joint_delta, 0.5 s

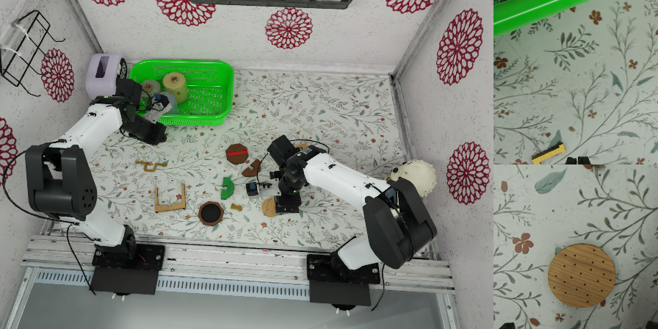R joints 38 85 51 -50 -13 -60, 178 -115 68, -4 23 -97, 99 16 0, 79. L joints -1 94 68 -49 17 19, 343 249 113, 26 -31 -92, -40 -90 19, 4. Camera -164 -44 912, 48 3 -88, 6 -100 0

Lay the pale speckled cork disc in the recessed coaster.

R509547449609500509501 L500500500500500500499
